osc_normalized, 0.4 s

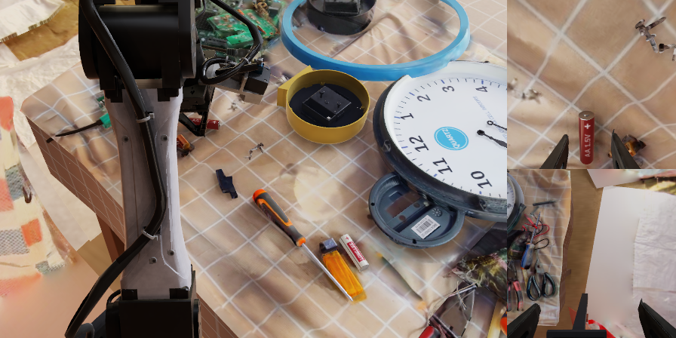R 272 -279 314, 49 -1 -87, -1 -100 0, 92. L 313 470 9, 6 -15 -99, -85 -53 3, 38. Camera -135 -2 687, 49 40 -78, 64 -77 0

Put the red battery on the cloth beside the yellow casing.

[0.000, 0.000, 0.000, 0.000, 0.000, 0.000, -1.00, -0.001, -0.003, -0.008, 0.000, 0.000, 0.000, 0.18]
